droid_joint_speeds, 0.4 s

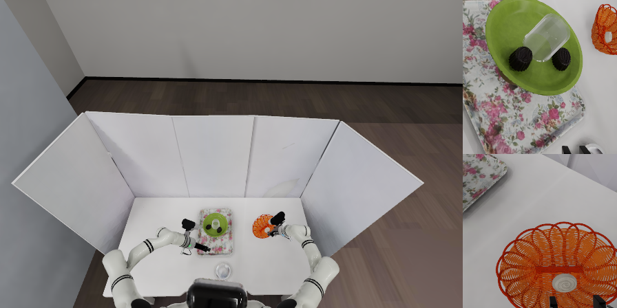R joints 37 80 -123 -50 -93 -47 142, 467 -319 77, 37 22 -90, 59 -81 4, 46. L joints -40 -85 132 79 90 51 -185, 345 70 111, 8 -54 -84, -44 -77 46, 14. Camera -51 -27 1339, 67 -2 -74, 0 -100 3

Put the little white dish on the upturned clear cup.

[0.00, 0.00, 0.00, 0.00, 0.00, 0.00, 0.00, 0.24, 0.52, -0.17, 0.08, 0.14, 0.01, -0.32, -0.28, 0.79]
